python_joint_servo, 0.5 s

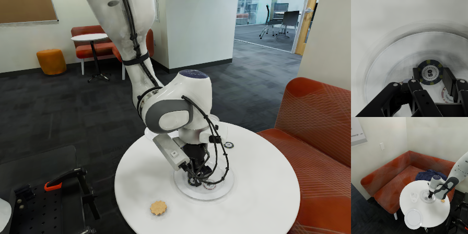R joints -1 41 -2 -127 2 168 -6, 520 -28 15, -1 0 -100, 0 100 0, 39. Camera 279 -407 509, 38 77 -51, 88 -46 -5
arm.servo_j([-0.021, 0.717, -0.029, -2.209, 0.034, 2.937, -0.100])
arm.gripper.move(0.039)

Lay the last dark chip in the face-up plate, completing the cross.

arm.servo_j([-0.016, 0.667, -0.035, -2.180, 0.053, 2.842, -0.063])
arm.gripper.move(0.062)
